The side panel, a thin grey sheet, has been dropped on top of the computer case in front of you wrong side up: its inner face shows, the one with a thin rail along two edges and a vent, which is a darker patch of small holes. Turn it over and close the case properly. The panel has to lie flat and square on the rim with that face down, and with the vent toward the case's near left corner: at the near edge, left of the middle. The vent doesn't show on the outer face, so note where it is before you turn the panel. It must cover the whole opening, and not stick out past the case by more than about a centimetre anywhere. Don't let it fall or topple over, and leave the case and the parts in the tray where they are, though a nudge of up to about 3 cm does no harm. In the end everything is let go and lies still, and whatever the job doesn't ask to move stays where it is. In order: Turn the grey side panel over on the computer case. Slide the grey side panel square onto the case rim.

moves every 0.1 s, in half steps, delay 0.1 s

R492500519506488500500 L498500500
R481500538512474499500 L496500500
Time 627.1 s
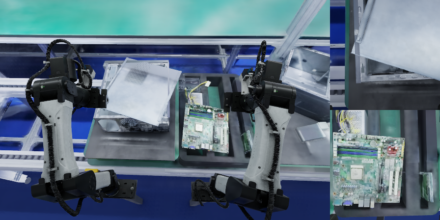C559 R567643341503588547600501493094 L430642346503587549600499496094

R471502559520462498500 L492500499500496500500
R464504571524452498500 L488500499
R457502582528446498500 L480500498500492500500
R455498586532444495495 L474500496500488500500
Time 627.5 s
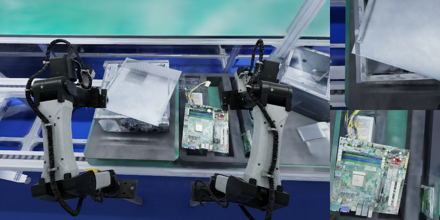C559 R564644348495585553599499510094 L429642346502587549600499498094

R453498588534442495494 L467500495500486500500
R451498588536442495500 L463500493500486500500
R451498590538442497500 L459500491500482500500
R449500591540442497500 L457500490500482500500
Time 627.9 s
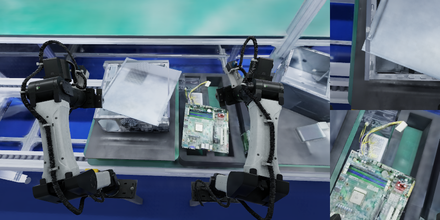C559 R559646360483578561594494534089 L424642345499587549600499505094

R449500591542442497500 L455500488500480500500
R447500589542444497500 L451500486500480500500
R447500587544444496495 L449500484500478500500
R447500585546444496495 L448500482500478500500
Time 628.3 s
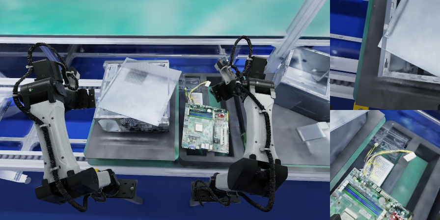C559 R554649372470568566583485553086 L416642343493587548599499516094

R447504581546444496500 L448500480500476500500
R446504579548444496500 L446500478500476500500
R446506575550446498500 L446500474500476500500
R446506569550446498500 L448500474500476500500
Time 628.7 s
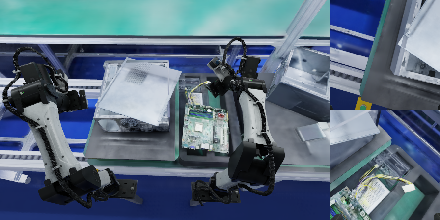C559 R549653384455557569569473567084 L408642340487587547596499529094

R445506565552446498495 L450500472500478500500
R445504561552446498495 L452500472500478500500
R444508555552448498495 L453500470500478500500
R446512549552450498500 L457500471500478500500
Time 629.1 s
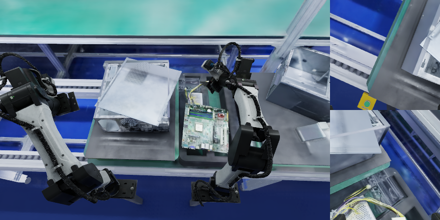C559 R543657394442545568553458574078 L399642335481587545591499541094

R445514543554450498500 L459500471500480500500
R447516539554450498500 L461500471500480500500
R449518534554452498500 L466500473500482500500
R450518528554452498500 L470500474500484500500
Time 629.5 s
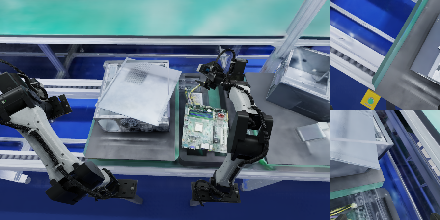C559 R538662401429532563537441572077 L393642331476587543586499550094

R452518522556454497495 L472500476500486500500
R451516518558454495495 L474500478500486500500
R453514514558454495500 L480500482500488500500
R455514510558456495500 L483500483500490500500
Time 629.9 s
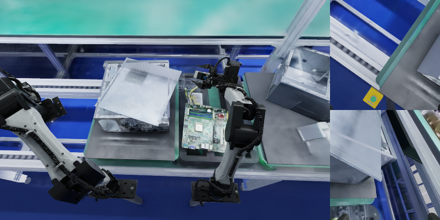C559 R532669405419521555523425562073 L390642328473587541583499556094

R457508510560458495500 L487500487500492500500
R458502507562458495500 L489500491
R460500503564458495495 L494500495
R462502499562462495495 L496500494
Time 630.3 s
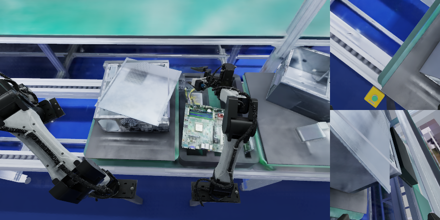C559 R528674408411511544512412545071 L388642326472587540581499558094

R471500494548470496500 L496500496
R473502492542472497500 L496500496
R475498494540474495500 L498500496
R478502496538476495500
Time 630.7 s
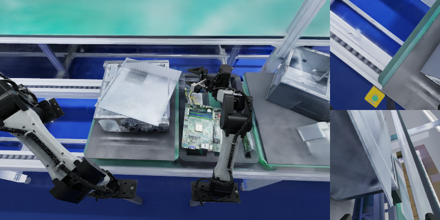C559 R525675408407504535506404527068 L388642326472587540581499559094

R479508494528480496500
R479512494528482498500
R479514494530480496500
R479516494532480495500
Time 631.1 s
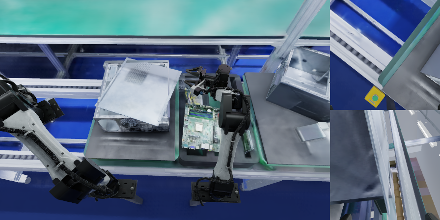C559 R523676407404502529502401513068 L388642326472587540581499559094

R481512494524482496500
R486508495516486499500
R490504497510490499500
R492506497504492500500
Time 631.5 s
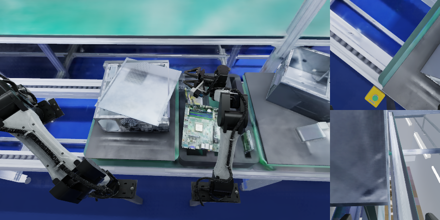C559 R522676407403501525500400503068 L388642326472587540581499559094

R492506499500494500500
R492508499
R492508499
R494508499
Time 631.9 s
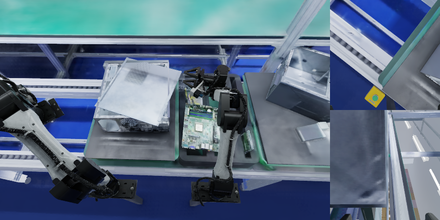C559 R521677407403500523500400502068 L388642326472587540581499559094

R498504500
hold
hold
hold
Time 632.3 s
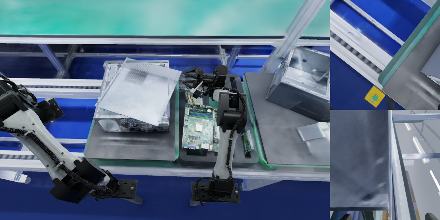C559 R520677407402500522500400502068 L388642326472587540581499559094

hold
hold
R480500502498498500487
R460500503498498500487
R460500503498498500493
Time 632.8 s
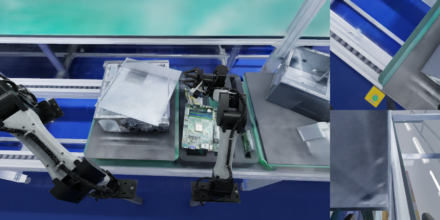C559 R519677407402500521500400501056 L388642326472587540581499559094

R456502506498498500489
R465502509496500500489
R471502512496504500494
R473502512496504500500
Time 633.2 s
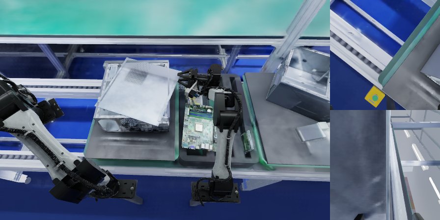C559 R512676406401500516500400501045 L388642326472587540581499559094

R481502514496506500500
R485502513496506500493
R485504513496506500493
R483504513494506500500
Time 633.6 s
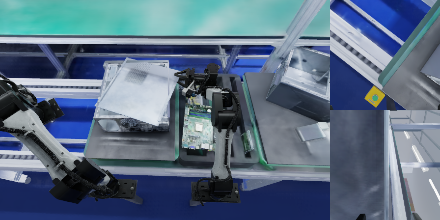C559 R509676406401500516500400500039 L388642326472587540581499559094

R481504512494504500500
R481502512494504500500
R489502511494506500500
R495504512494506500500
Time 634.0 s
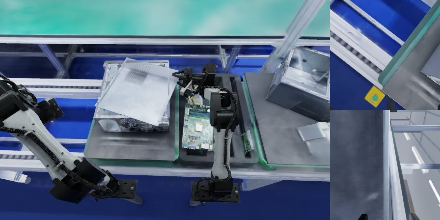C559 R506676406401500514500400500039 L388642326472587540581499559094

R499504512494508500462
R501504510494506500462
R501504510494506500484
R499496508496506500500
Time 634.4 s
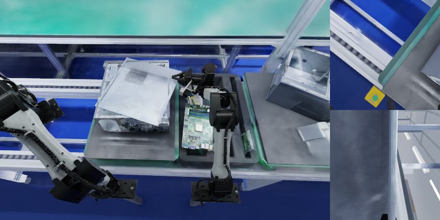C559 R506677407401500515500400501002 L388642326472587540581499559094

R501496508496506500500
R501496508496506500500
R501498508496506500499
R501498508496506500499
R501496508496506500499
R500496506
R502496504
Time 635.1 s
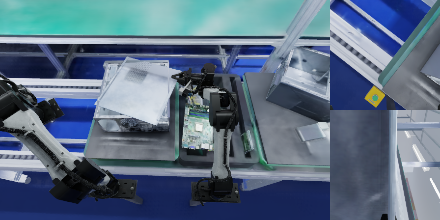C559 R505677408401500517500400501002 L388642326472587540581499559094

R504496500
R504496500
R502496500
R502496500
hold
R502496498
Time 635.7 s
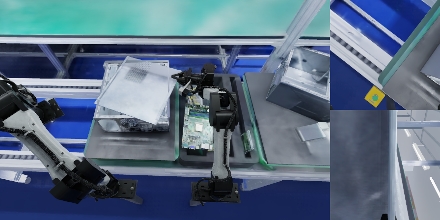C559 R505677408402500517500400501002 L388642326472587540581499559094

R500496498
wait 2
R500450498497500508499
R500404498493500515499
R491370493486498523499
R485340485492496527499
R485354483508496521499
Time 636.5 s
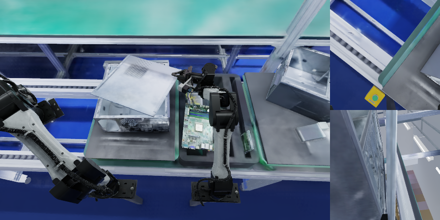C559 R506671409402496521508403521002 L388642326472587540581499559094

R484374481523496514499
R488396481531496507499
R493406485537498505499
R495410486538500503499
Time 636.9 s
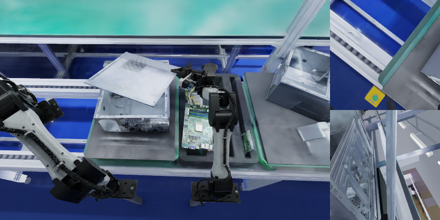C559 R504666409402493520513405528002 L388642326472587540581499559094

R495412488540500503499
R495420488538500503499
R497432486532500501499
R497450488524500502499
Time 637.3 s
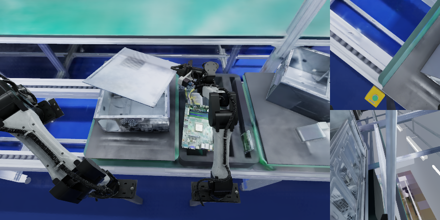C559 R504659408402490518513402518002 L388642326472587540581499559094

R499474492514502501499
R500496500
R503512508
R503518510494504500499
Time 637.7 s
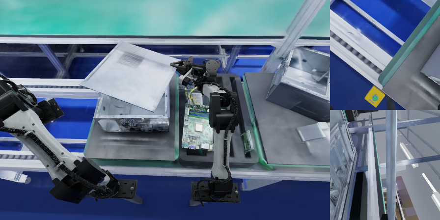C559 R503653406402489516513401509002 L388642326472587540581499559094

R503518510494504500499
R503518510494504500499
R503516510494504500499
R503516510492504501499
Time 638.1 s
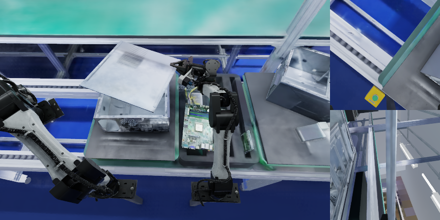C559 R503653406402489516513401508002 L388642326472587540581499559094

R503516510492504503499
R503514508494504502499
R502512506
R502512504
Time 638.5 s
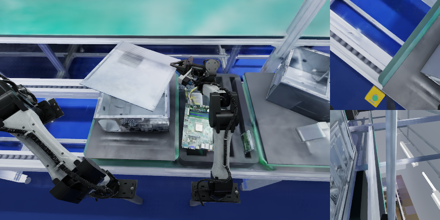C559 R503654407402488518513401510002 L388642326472587540581499559094

R502510502
R502508502
R500508500
R500508500
R500508500
R500506500
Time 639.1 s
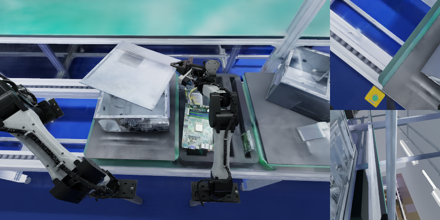C559 R503654407402488518514402510002 L388642326472587540581499559094

R500506500
R500506500
R500506500
R500506500
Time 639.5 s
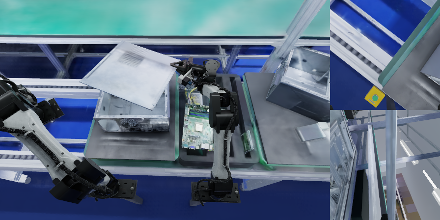C559 R503654407402488518514402510002 L388642326472587540581499559094

R500508500
R500508500
R486472495485496509499
R473436490474494520499
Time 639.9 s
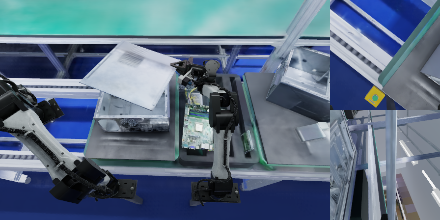C559 R503654407402488518514402512002 L388642326472587540581499559094

R463402487466492531499
R452376484465492539499
R451360484468490545499
R456356484470490549499
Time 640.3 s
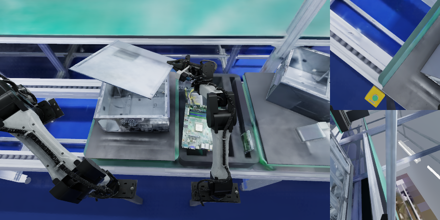C559 R497646404403479516525409533002 L388642326472587540581499559094

R463356485470490553499
R469362489470492555499
R471372492468490555499
R473378494469490557499
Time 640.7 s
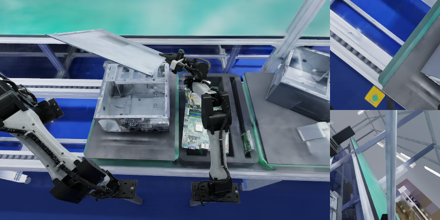C559 R489631401408464512538422550002 L388642326472587540581499559094

R477382494467490557499
R481386494467490557499
R485392491468490555499
R491392489470490555499
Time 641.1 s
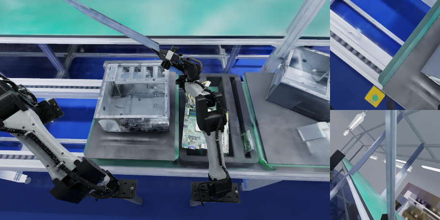C559 R482621400416448515547444568002 L388642326472587540581499559094

R495396484472488552499
R498398480472488550499
R502402474474486546499
R503406468474484544499
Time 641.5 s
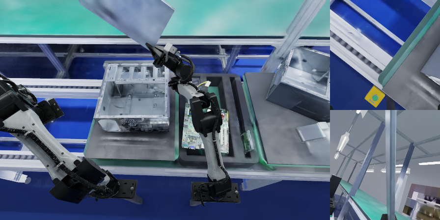C559 R478615400427436522549472582002 L388642326472587540581499559094

R507412459475482540499
R510412451475482536499
R517402434481480532499
R521384418486478529499
